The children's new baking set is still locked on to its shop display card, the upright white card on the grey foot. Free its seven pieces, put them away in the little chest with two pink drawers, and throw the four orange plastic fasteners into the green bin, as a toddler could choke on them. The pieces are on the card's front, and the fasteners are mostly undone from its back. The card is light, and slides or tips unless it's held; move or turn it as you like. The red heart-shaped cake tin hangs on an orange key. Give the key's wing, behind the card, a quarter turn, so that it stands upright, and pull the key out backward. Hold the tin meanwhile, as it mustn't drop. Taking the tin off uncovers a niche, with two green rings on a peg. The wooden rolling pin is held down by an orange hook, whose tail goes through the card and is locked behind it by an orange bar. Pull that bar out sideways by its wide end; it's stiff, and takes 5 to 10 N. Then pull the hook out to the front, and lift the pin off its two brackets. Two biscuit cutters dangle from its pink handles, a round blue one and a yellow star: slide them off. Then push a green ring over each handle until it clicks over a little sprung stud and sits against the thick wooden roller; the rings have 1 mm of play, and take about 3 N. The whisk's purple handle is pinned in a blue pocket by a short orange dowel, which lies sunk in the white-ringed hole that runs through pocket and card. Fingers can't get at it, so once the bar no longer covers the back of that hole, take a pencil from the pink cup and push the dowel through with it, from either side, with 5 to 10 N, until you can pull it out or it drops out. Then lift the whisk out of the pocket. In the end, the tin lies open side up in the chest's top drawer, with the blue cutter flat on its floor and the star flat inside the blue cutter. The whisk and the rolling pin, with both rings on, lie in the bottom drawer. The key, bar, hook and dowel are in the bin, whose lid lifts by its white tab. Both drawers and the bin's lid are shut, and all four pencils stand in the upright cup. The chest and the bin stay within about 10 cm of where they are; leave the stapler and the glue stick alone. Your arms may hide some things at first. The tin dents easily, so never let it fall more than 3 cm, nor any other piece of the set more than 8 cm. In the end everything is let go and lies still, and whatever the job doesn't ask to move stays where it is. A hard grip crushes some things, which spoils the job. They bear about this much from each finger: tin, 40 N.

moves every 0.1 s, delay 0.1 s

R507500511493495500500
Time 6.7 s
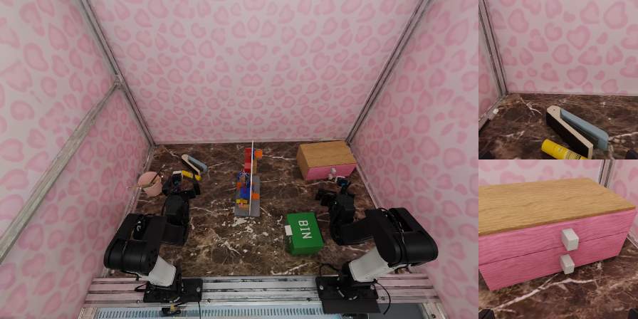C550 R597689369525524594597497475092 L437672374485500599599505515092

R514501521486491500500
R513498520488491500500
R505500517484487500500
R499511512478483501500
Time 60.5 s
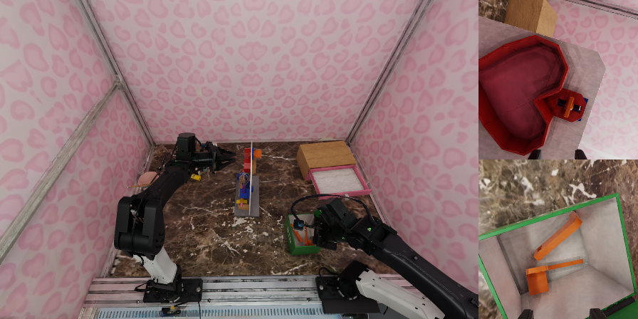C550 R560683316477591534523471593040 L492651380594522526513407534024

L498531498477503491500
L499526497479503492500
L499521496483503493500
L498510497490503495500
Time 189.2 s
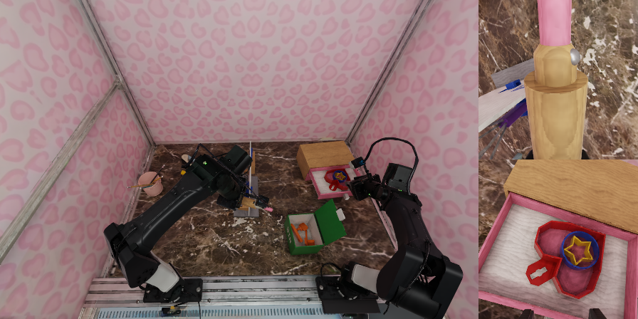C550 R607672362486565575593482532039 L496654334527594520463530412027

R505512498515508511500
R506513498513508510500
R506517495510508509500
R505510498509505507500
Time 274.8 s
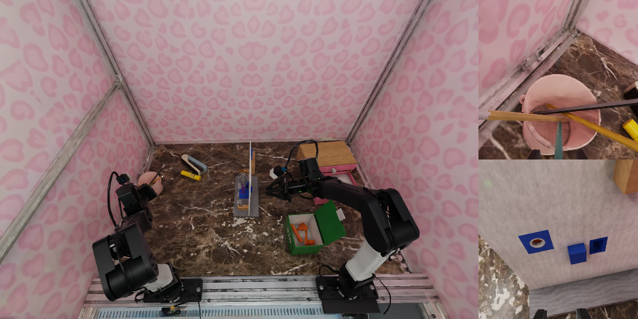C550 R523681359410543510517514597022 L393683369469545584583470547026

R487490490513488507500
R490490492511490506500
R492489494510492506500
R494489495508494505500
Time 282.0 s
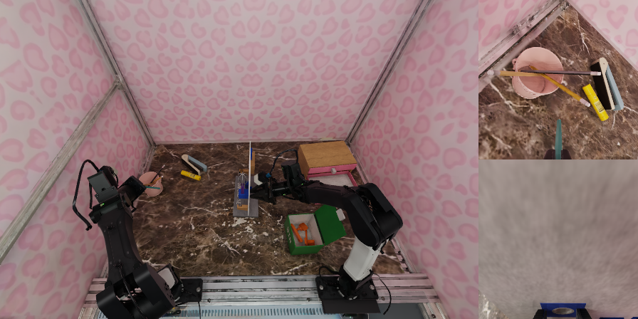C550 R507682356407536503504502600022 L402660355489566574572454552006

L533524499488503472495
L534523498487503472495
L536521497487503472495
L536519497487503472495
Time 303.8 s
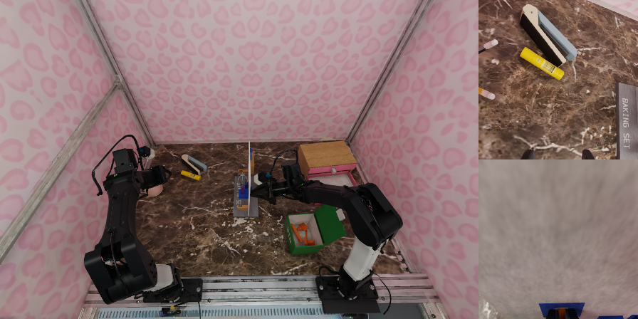C550 R507682356407536503504502600007 L426662368528571564592461504034

L533486500519530497500
L534486499520529497500
L535487498520529496500
L537489497520530496500
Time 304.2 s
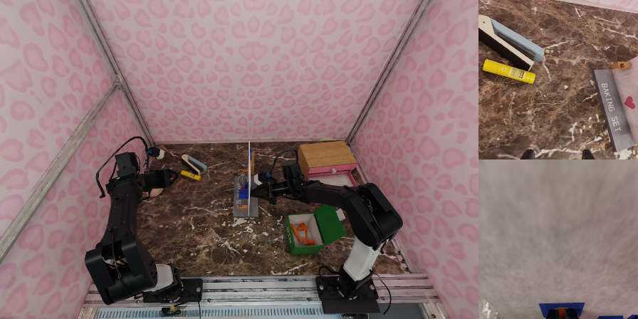C550 R507682356407536503504502600007 L434662367545563564589461476034

L538488497520530496500
L540489497520530495500
L540493497519530494500
L540495496518529493500
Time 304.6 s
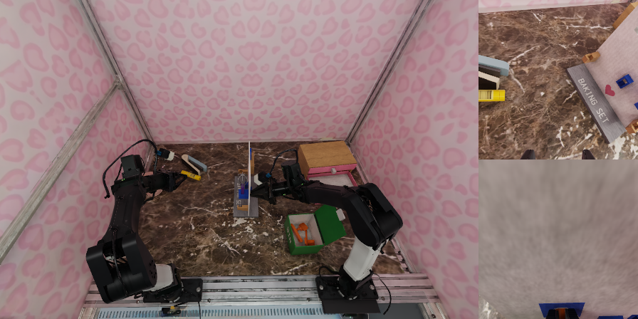C550 R507682356407536503504502600007 L443662366561553559579466449034

L540495495518529493500
L542495494518529492500
L542494493519529492500
L543496492518529491500
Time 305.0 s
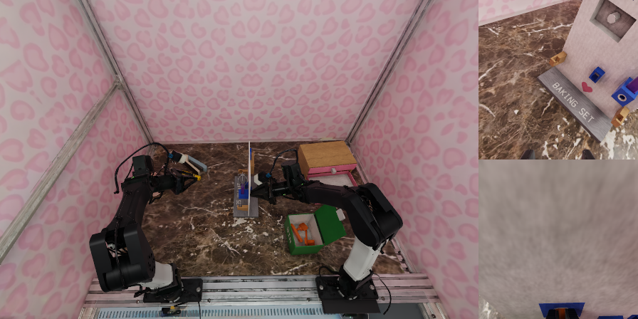C550 R507682356407536503504502600007 L454663365576545547562472427034

L543497491518528490500
L545498490517528490500
L546499489517527489500
L545499489515526489500
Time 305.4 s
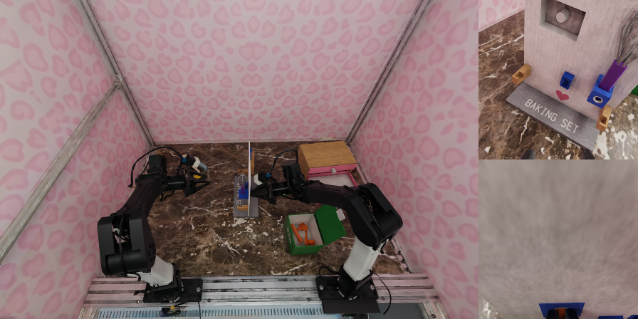C550 R507682356407536503504502600007 L466667363588537530539481410034

L541499490514524489500
L533497491512520490500
L527493493511516490500
L522489496510513491500
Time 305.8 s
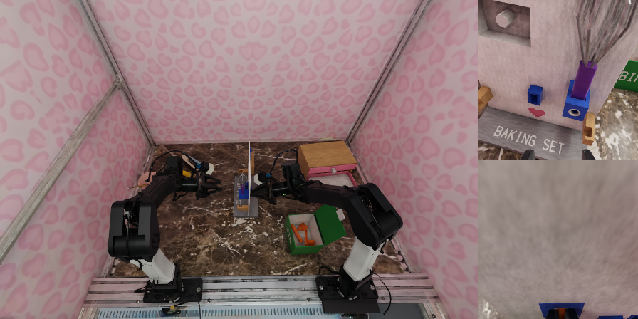C550 R507682356407536503504502600007 L478672360594531513518488402034

L520488497508511491500
L517489498506510491500
L514490498504509492500
L512489498504508492500
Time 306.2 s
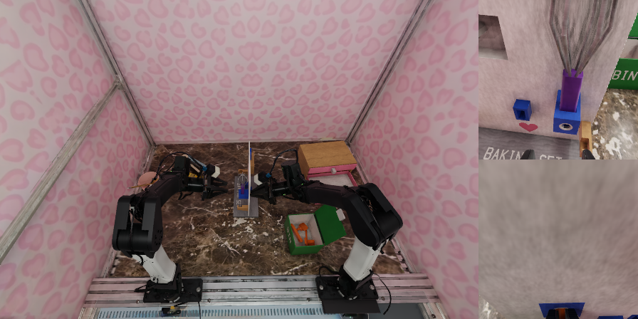C550 R507682356407536503504502600007 L484673359596529506508495400034

L512489497503507492500
L512490495502507492500
L512491496501507492500
L509491497500506492500
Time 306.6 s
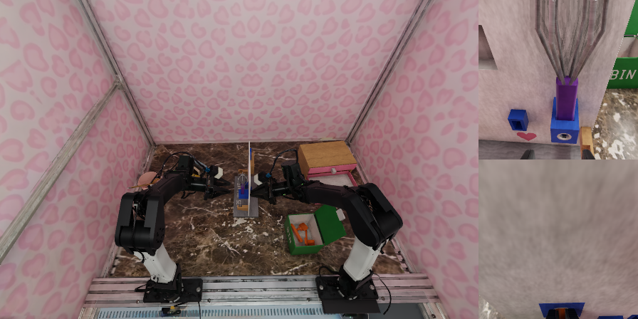C550 R507682356407536503504502600007 L487673358596528503503498400034

L506489499500504493500
L504487499500503493500
L503486499499503493500
L503486499499503493500
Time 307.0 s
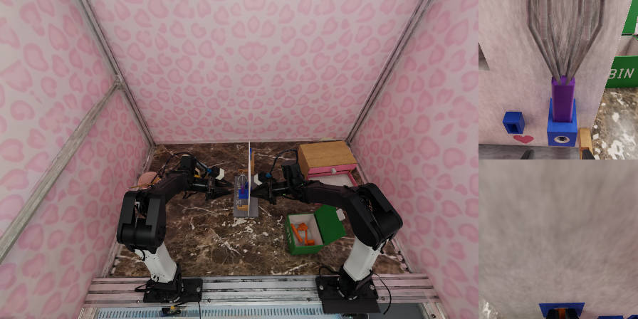C550 R507682356407536503504502600007 L488674358596528501501499400034

L503486499499503493500
L503489499499502494500
L502494498498502495500
L501497498498501497500
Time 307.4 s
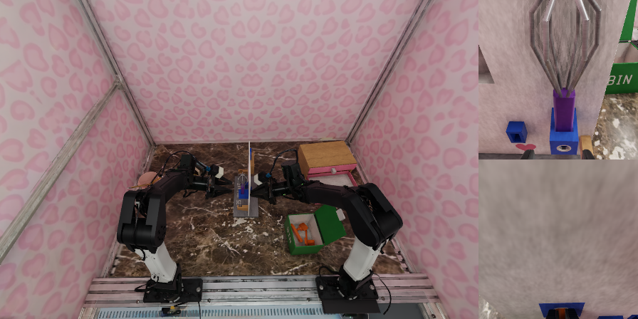C550 R507682356407536503504502600007 L488671358597523500500500400034

hold
hold
hold
hold
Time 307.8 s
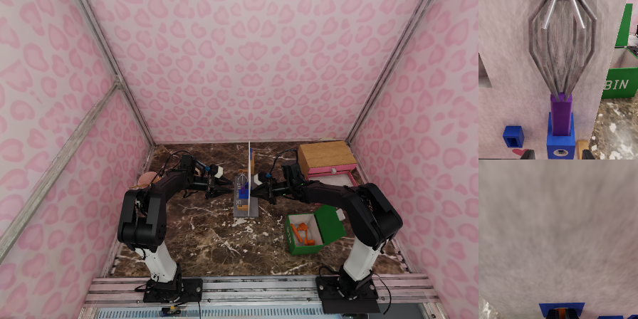C550 R507682356407536503504502600007 L488671358598521498499499400034

hold
L510501499
L517502498500501500500
L521503497
L514501499
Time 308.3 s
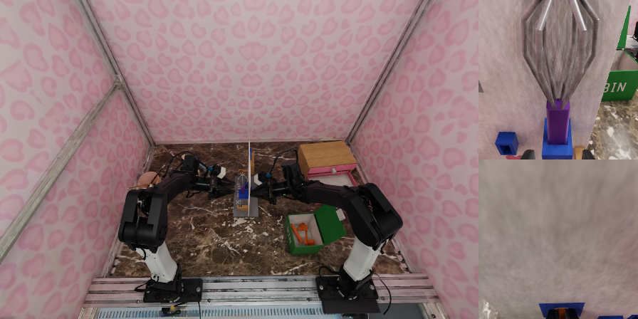C550 R507682356407536503504502600007 L492671357598520496497496400034

L509499502503498501500
L508498504504498502500
L509499503504498502500
L509501502504497502500
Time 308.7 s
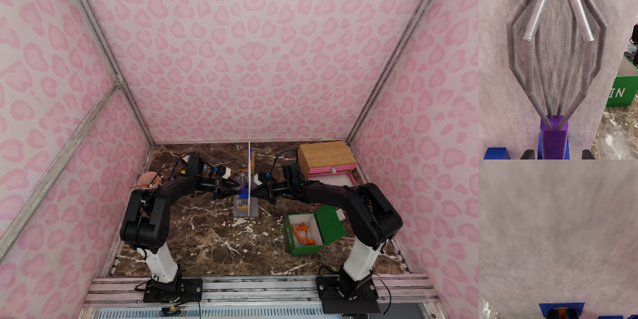C550 R507682356407536503504502600007 L496672356598519494495495400034

L507502502504497502500
L507502503504497503500
L508499504505497503500
L505500504504496502500
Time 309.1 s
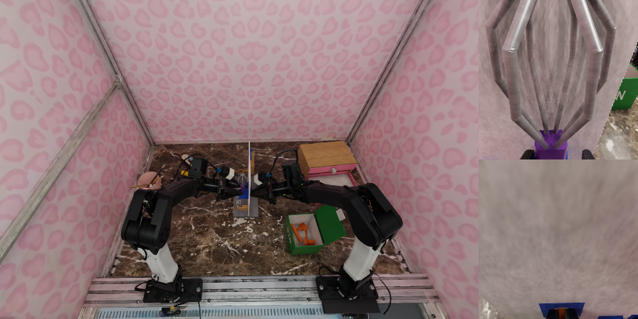C550 R507682356407536503504502600007 L499673356598519493494495400034

L502500504504496502500
L499500504504496502500
L498499504504496502500
L498499503504497502500
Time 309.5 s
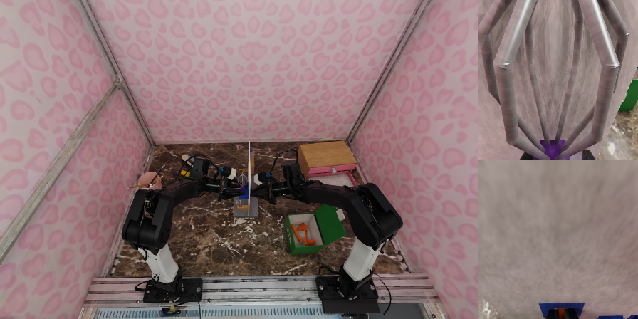C550 R507682356407536503504502600007 L500673356598519494494495400034

L498500503504497502500
L498499502504497502500
L499499502503498502500
hold
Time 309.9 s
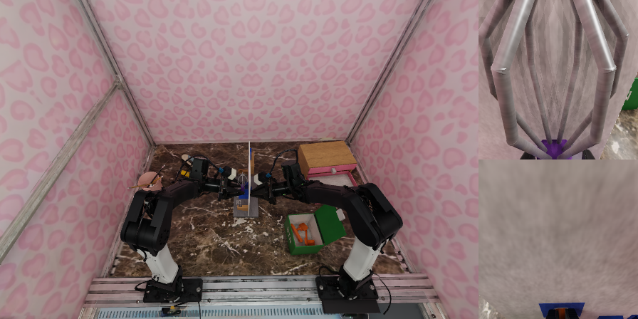C550 R507682356407536503504502600007 L500673356598521496497497400034

hold
hold
hold
hold
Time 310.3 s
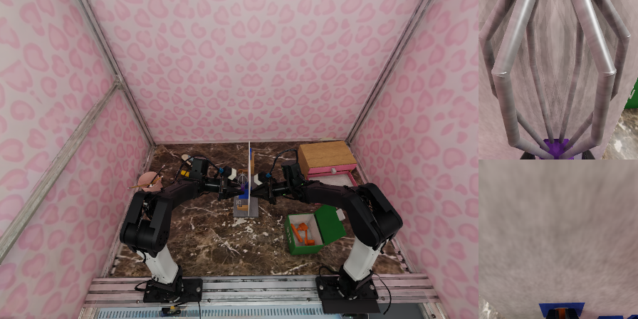C550 R507682356407536503504502600007 L500673357598522497498498400034

L500500500500500500475
L500500500500500500475
L500499500500500500487
L500499500500501499491
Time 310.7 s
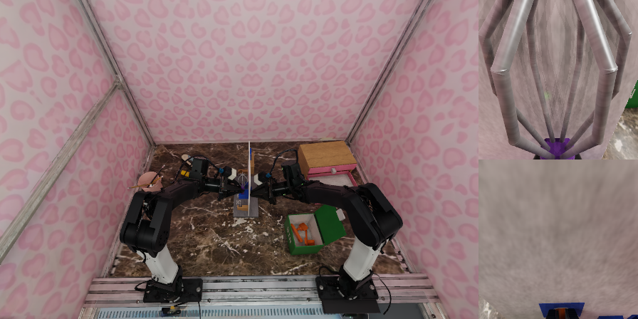C550 R507682356407536503504502600007 L500673357598522497498498400018

L500499500500501499491
L500499500500501499492
hold
hold
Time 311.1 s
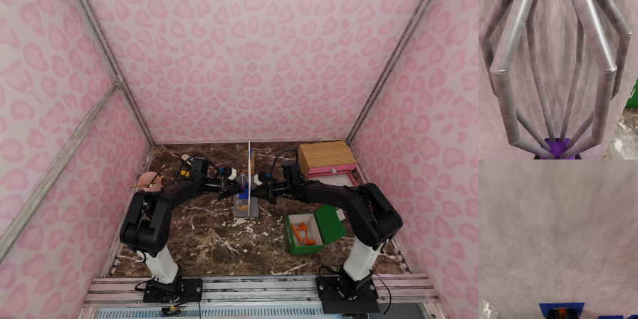C550 R507682356407536503504502600007 L500673357598522497498498400018

hold
hold
R502501501 L499501500499500500490
R504502502499501499493 L498501501
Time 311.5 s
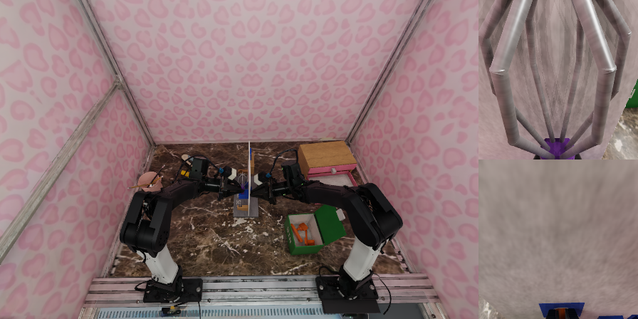C550 R507682356407536503504502600007 L500673357598522497498498400018

R507503502 L497502502499499501490
R510504503499502498493 L497503503499498501490
R513504503499502498493 L497503503
R516504502499502498493 L497503503
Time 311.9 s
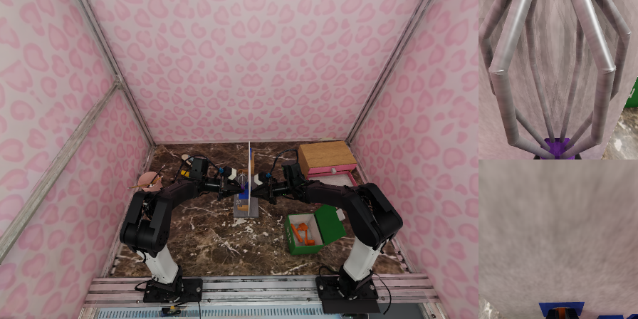C550 R507682356407536503504503600007 L500673357597522497497498400017

R518504502 L497503503
R519504502 L497503503
R518503501 L498503502
R516502501501501499493 L499502501499499500490
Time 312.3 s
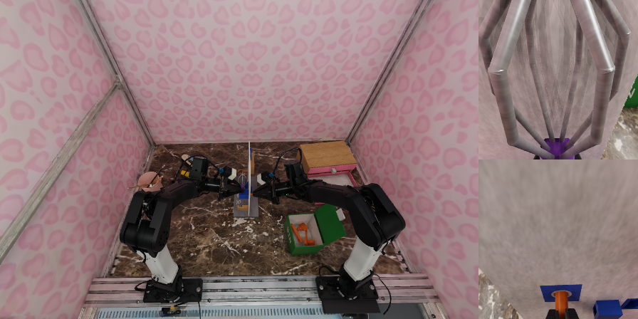C550 R510682356407536502504504600007 L500673357597522497497499400018

R515501500 L500502500
R515501499501500500493 L501501498499501500490
R511501498 L501502497
R510499496 L501502497
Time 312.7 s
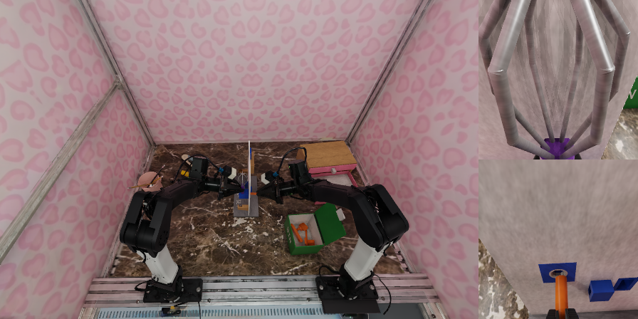C550 R514683357407537504506504600007 L500672357598522498498499400018

R508496495502497502493 L502501497
R509495495503497502493 L502501497
R507494495502497503493 L502501497
R503493493502496503493 L502501497
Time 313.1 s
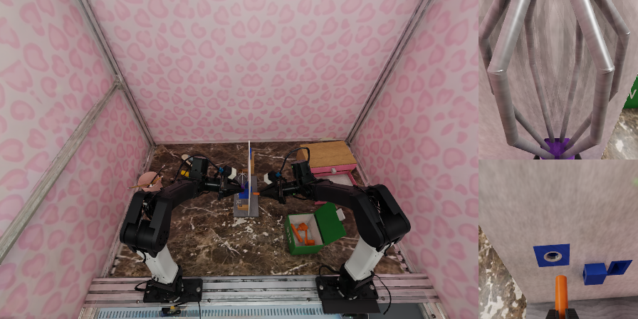C550 R517684357408539505507504600007 L500672357598522498498499400018

R500493492502496503493 L502501497
R500493493502496503493 L501501498
R499492494502497503493
R499493494501497503493
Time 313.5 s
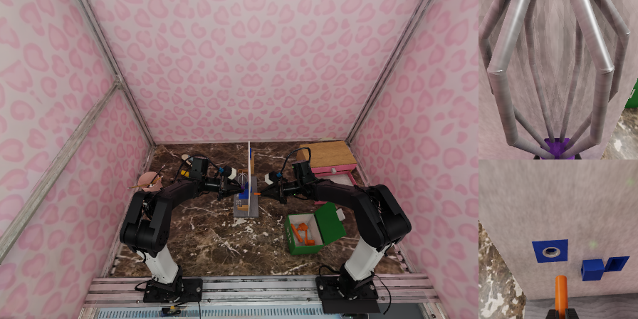C550 R518684357408539505507503600007 L500673357597522497498498400018

R499493495501497503493
R499496496501498502493
R500499498
hold
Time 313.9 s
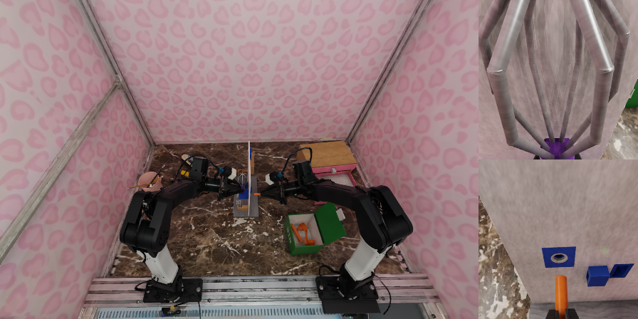C550 R518682356407537503504503600007 L500673357597522497498498400018

hold
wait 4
R497514505500500496493
R495529508500500492493
R495529508500500492493
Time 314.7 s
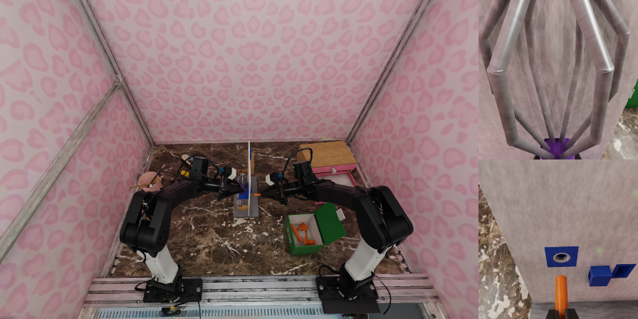C550 R518682356407537503504502600007 L500673357597522497498498400017

R494540511499501489493
R492543510499501487493
R492537509499501488493
R493538507498501490493
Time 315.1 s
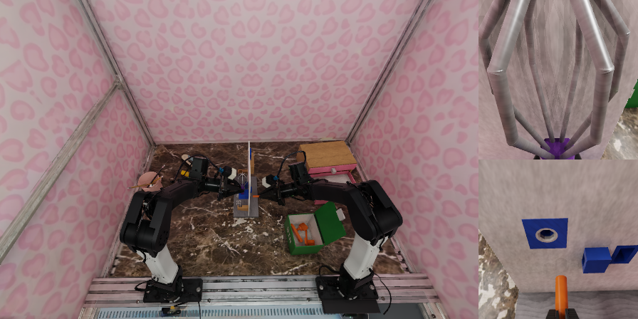C550 R516691358410543503504501600007 L500673357597522497498498400017

R495535505498501492493
R495534505499500493493
R495528505500500494493
R495522505501500496493
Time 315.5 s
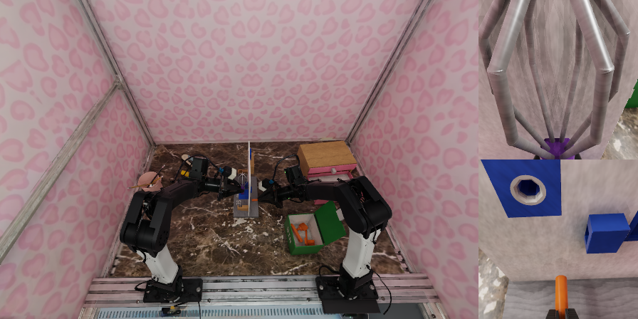C550 R516700359413549502504503600007 L500673357597522497498498400017

R494519505501500497493
R494519504
R495520503
R495520502
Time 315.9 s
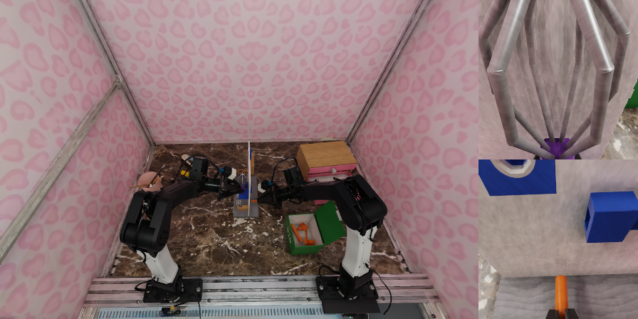C550 R515703359413550503504502600007 L500673357597522497498498400017

R496521502
R496521501
R496519500499500497493
R497516499499500497493
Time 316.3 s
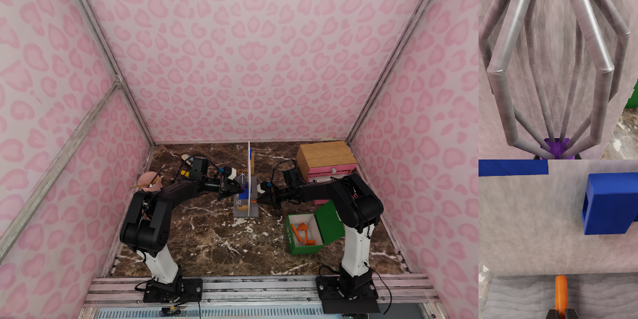C550 R515705360413549503504501600007 L500673357597522497498498400017

R497515499499500497493
R497515498498500497493
R498515498498500497493
R498515498498500496493
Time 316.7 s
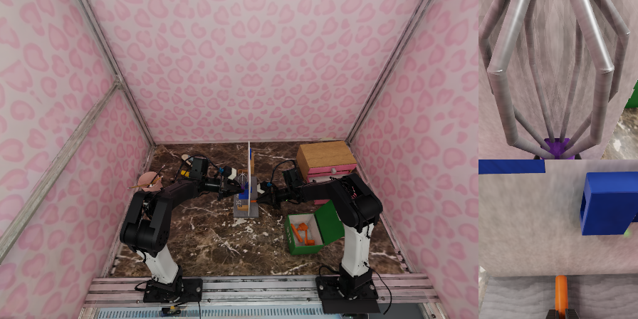C550 R515706361413549503504501600007 L500673357597522497497498400017

R498513498498500497493
R499507500
R500503500
R500503500
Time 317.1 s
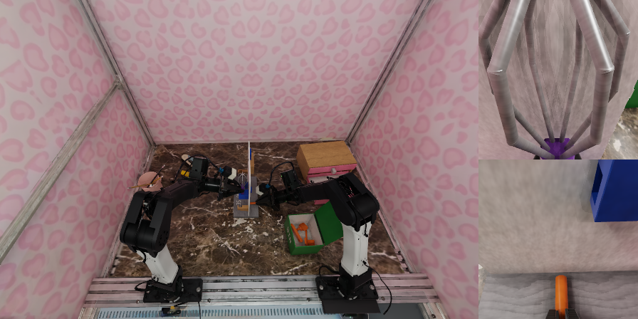C550 R514708360414551502504502600007 L500673357597522497497498400017

R500503500
R500503500
R501503500
R502503499
R502503499
R502503499
R502503499
R502503499
R502503499
R502503499
R501503499
R501503499
R501502499
R501502499
R501502499
R501502499 L500491500
R501502499 L500483500
L500475500
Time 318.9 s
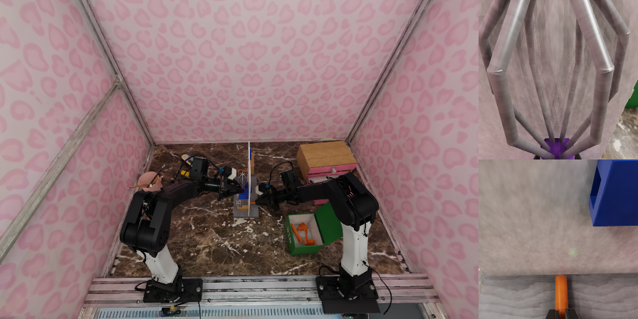C550 R514708360414551502503501600007 L500672357597522497497497400017

L500468500
L499464499
L499460499503500499490
L499468498503500499490
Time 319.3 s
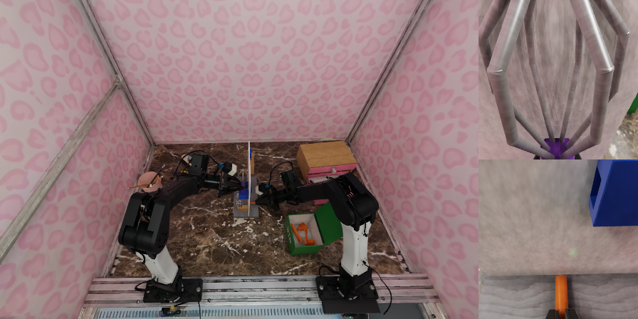C550 R514708360414551502503501600007 L500667357597522496497495400017

L499478498503500499490
L499487498
L499490499
L499490499
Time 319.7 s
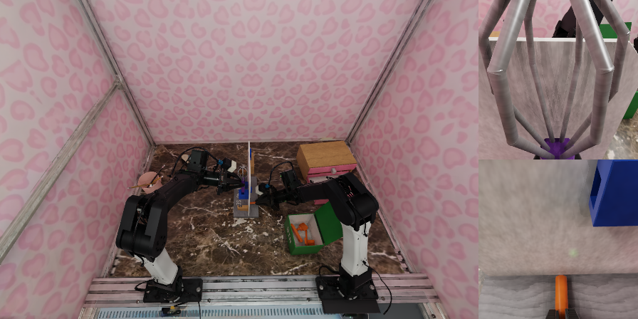C550 R514708360414551502503501600007 L500663357598521496496496400017

L498490499
L498490500
L499492501
L499495502
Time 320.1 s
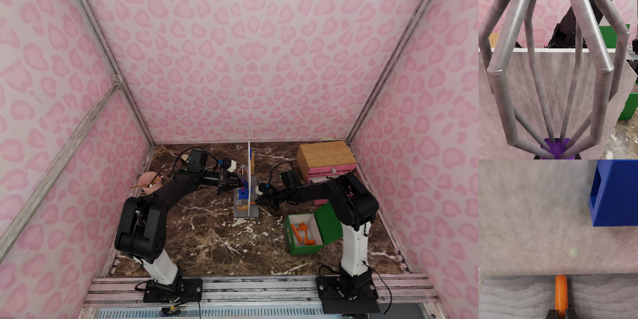C550 R514708360414551502503501600007 L500661356598521496496497400017

hold
hold
hold
R504487500 L491496501
R508472501 L482491501
